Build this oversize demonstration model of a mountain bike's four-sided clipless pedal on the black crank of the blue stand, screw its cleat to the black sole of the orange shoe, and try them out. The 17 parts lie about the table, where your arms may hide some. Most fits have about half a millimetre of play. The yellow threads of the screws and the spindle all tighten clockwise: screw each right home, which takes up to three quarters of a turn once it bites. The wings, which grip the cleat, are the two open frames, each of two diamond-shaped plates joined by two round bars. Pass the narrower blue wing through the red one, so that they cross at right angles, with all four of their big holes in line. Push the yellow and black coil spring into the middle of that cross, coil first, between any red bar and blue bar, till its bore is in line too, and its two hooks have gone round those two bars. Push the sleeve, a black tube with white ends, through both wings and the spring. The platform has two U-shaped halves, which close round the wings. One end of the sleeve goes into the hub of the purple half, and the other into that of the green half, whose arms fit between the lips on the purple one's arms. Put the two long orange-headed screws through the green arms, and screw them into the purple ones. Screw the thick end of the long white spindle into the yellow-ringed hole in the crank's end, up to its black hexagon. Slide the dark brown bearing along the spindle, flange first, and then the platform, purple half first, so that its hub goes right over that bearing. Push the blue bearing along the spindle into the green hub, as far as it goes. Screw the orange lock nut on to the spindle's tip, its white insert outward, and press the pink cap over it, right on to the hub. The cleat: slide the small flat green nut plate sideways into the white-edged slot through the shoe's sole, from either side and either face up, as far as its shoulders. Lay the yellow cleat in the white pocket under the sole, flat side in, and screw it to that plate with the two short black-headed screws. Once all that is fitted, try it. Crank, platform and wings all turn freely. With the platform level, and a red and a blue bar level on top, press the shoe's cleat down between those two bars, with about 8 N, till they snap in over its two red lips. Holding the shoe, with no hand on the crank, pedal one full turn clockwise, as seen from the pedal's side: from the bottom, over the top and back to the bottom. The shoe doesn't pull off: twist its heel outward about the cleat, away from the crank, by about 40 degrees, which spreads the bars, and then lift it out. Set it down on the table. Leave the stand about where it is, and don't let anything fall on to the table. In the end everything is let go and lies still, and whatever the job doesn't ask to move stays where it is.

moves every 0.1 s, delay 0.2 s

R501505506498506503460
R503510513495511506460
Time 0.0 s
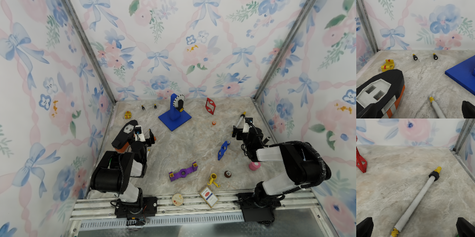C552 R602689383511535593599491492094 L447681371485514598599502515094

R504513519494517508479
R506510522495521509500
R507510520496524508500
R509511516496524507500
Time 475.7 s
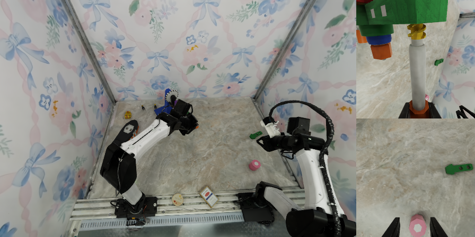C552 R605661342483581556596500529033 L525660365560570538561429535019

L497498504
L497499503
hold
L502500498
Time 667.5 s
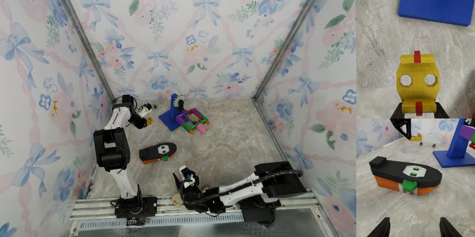C552 R501682312450525583586499551055 L449685384526591533575503434032

L531502461498520496490
L531502458498521496490
L528503460497519496490
L528503458498520495490
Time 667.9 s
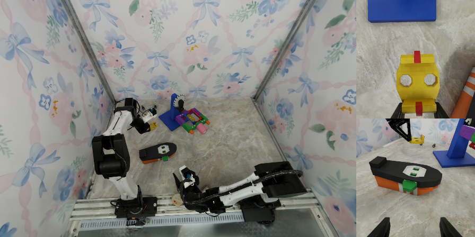C552 R501682312450525583586499551055 L456683374531591528562503422032

L528504456498520495490
L526506457497519495490
L526506456497519494490
L523507458497519494490
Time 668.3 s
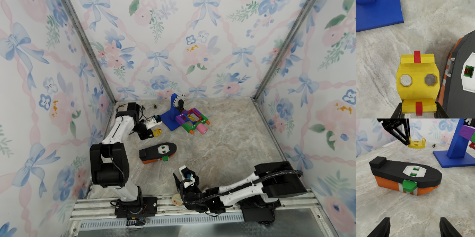C552 R501682312450525583586499551055 L463682363536590523547503412032

L522509459497517494490
L518507468497514494490
L517507472497512494490
L515507475497511495490
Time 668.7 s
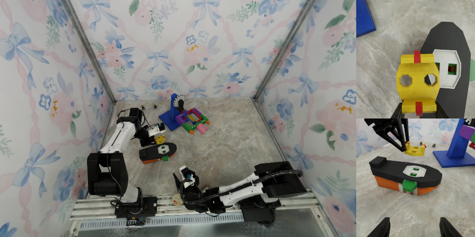C552 R501682312450525583586499551055 L467682353541590517533503406032

L515508475496510495490
L514506477496509495490
L512506481495507495490
L510509484495505495490
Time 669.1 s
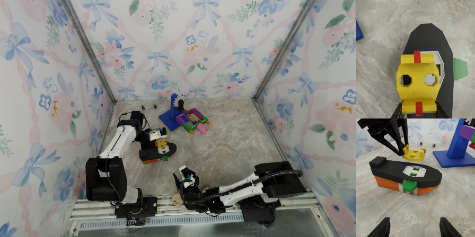C552 R501682312450525583586499551055 L470683348543589514524504403032

L509512487495504495490
L509515488495503496490
L509515490496503496490
L509512492497502496490
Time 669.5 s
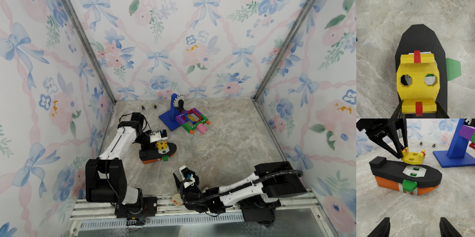C552 R501682312450525583586499551055 L471684346544589512521503402032

L508509493497502496490
L508507493497502496490
L508506493497502496490
L508506493496502496490
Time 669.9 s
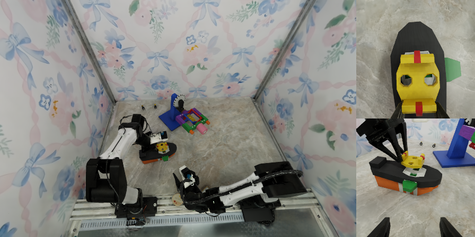C552 R501682312450525583586499551055 L471686345544589512521503402032

L508506492496502496490
L507505493496502496490
L505504495497501497490
L503503497
